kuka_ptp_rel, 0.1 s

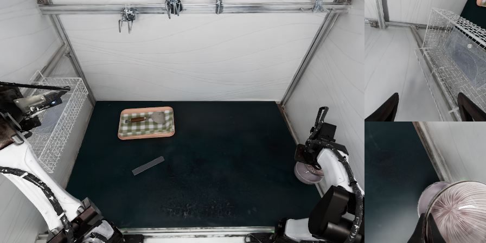R joints -26 79 59 -42 7 -3, 291 -465 138, 37 -31 -88, -44 -89 13, 5. L joints 47 83 124 -67 26 98, 282 503 486, 86 29 -41, -36 -20 -91, 79. Camera -129 61 886, 64 -1 -77, -1 -100 0

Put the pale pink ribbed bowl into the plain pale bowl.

R: PTP_REL {A1 -0.18, A2 0.43, A3 -1.77, A4 2.13, A5 -0.18, A6 -0.11}
R: GRIP(0.0)
L: GRIP(80.1)
